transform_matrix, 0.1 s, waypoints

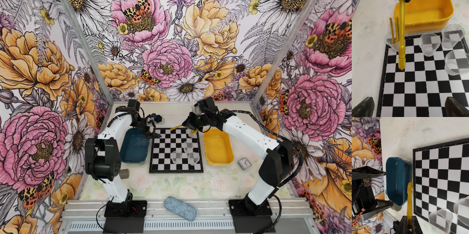R 356 14 234, 31 67 -67, -1 -70 -71, 6. L 357 147 192, 10 -79 -60, -98 1 -17, 84. Camera -126 68 879, 64 -1 -77, -1 -100 1
right matrix: 0.952 -0.012 0.306 0.356 -0.226 -0.704 0.673 0.014 0.208 -0.710 -0.673 0.234; gripper: 0.006
left matrix: -0.143 -0.985 0.098 0.357 -0.612 0.010 -0.791 0.147 0.778 -0.173 -0.604 0.192; gripper: 0.084

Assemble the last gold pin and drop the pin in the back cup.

right matrix: 0.969 -0.005 0.248 0.388 -0.156 -0.793 0.589 -0.039 0.194 -0.609 -0.769 0.219; gripper: 0.000
left matrix: 0.008 -0.997 0.083 0.401 -0.586 -0.072 -0.807 0.096 0.810 -0.043 -0.585 0.178
